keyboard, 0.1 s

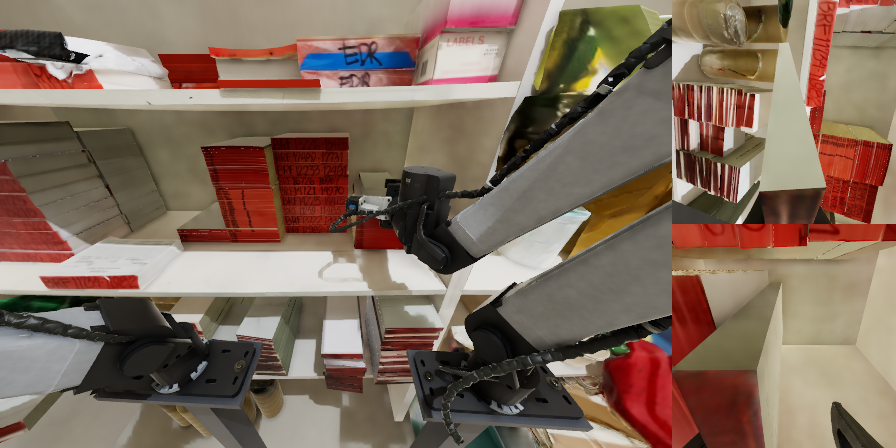R 139 174 454, 4 3 100, 2 -100 3, 67. L -438 335 73, -26 29 92, -11 -96 27, 18. Camera 763, 0 49 87, 100 0 0

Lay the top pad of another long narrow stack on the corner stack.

R> r2 z26 L> a8 r21 s2 k3 q2 x18
